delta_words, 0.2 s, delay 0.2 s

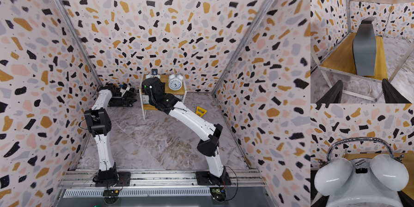R -6 414 509, -5 23 97, 100 4 5, 81. L -141 573 536, 97 18 15, 17 -9 -98, 64. Camera 791, 1 77 64, 100 -2 0

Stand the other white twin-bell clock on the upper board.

R right 4 down 8 away 1 tipnear 2 tipright 2 close 19 L right 0 tipaway 0 open 1
